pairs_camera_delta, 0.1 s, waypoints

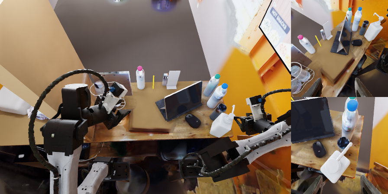R 414 86 690, -17 -23 96, 97 -23 12, 56. L -79 35 581, 64 -18 75, 64 67 -39, 51. Camera 894, -2 -49 -87

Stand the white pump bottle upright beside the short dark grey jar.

R: position x=+1 y=-6 z=-3 rotation rx=+0.7 ry=+0.0 rz=+0.9 grip=+1 | L: position x=-1 y=+0 z=+0 rotation rx=-0.1 ry=-0.3 rz=-0.5 grip=-1
